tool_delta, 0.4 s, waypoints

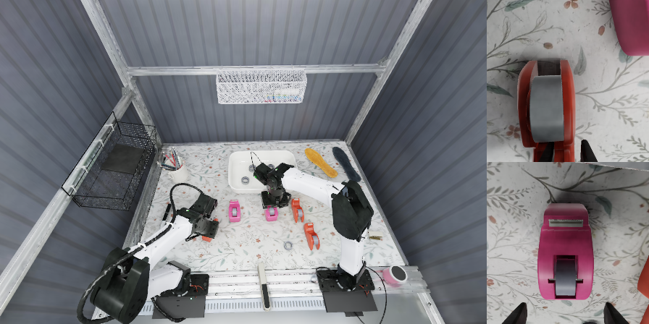R 116 802 400, 0 100 0, 99 0 11, 60. L -152 842 315, 15 97 21, 95 -8 -30, 21. Camera 886, -1 77 63, 100 1 0

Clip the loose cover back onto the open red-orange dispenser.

R500500499500500500501 L501496479504499499501
